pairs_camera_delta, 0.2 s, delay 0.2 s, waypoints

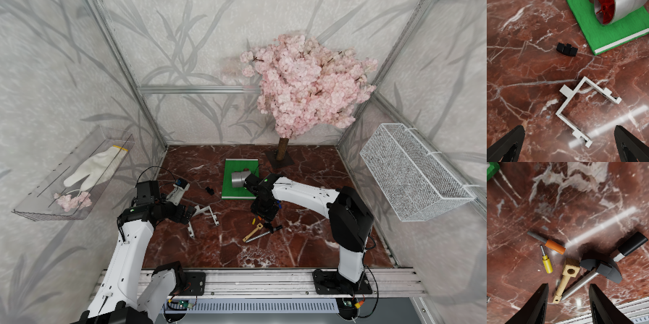R 83 245 745, -4 70 71, 84 41 -35, 40. L -242 181 690, 25 12 96, 91 32 -27, 96. Camera 797, 0 -64 -77

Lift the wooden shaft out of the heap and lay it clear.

R: position x=-10 y=+20 z=-4 rotation rx=-0.5 ry=+11.2 rz=+14.3 grip=+1 | L: position x=+0 y=+0 z=+0 rotation rx=+0.1 ry=-0.7 rz=+0.1
